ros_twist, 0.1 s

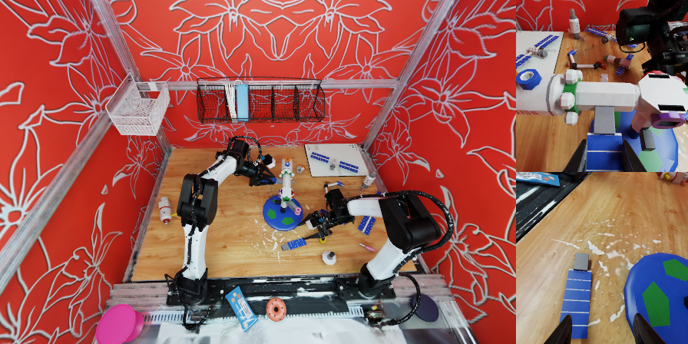R 206 -108 50, -16 85 -50, 94 29 19, 55. L 393 17 160, -10 -89 -44, -99 11 1, 31. Camera -148 96 863, 64 -2 -77, -3 -100 1

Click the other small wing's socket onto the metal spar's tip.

right_twist: {linear: {x: -0.008, y: 0.023, z: -0.019}, angular: {x: 0.02, y: -0.03, z: 0.03}}
right_gripper: {position: 0.054}
left_twist: {linear: {x: 0.000, y: 0.000, z: 0.000}, angular: {x: 0.00, y: 0.00, z: 0.00}}
left_gripper: {position: 0.000}
